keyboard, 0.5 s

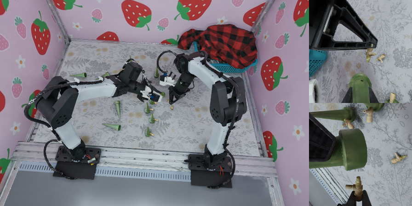R 103 762 437, -35 89 -30, 64 46 61, 7. L 36 747 471, 83 55 8, -36 63 -69, 18. Camera 876, 2 87 49, 100 -2 0

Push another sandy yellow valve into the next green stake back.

R> x7 L> d1 r2 s1 x18
